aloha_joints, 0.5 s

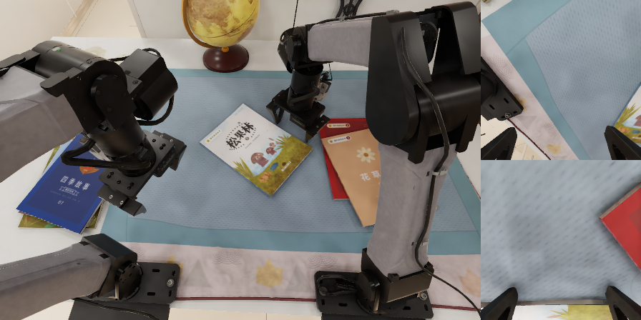R joints 17 121 89 -58 1 57, 375 -109 12, -1 0 -100, -64 -77 1, 91. L joints -25 64 56 -81 1 -89, 146 166 128, 0 0 -100, 90 -43 1, 91. Camera -45 -5 545, 51 5 -86, 5 -100 -2
[-0.433, 1.112, 0.973, -1.409, 0.015, -1.553, 0.99, 0.303, 2.112, 1.557, -1.013, 0.010, 0.994, 0.99]

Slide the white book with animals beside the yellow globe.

[-0.433, 1.112, 0.973, -1.409, 0.015, -1.553, 1.00, 0.344, 2.050, 1.470, -0.987, 0.012, 1.061, 1.00]
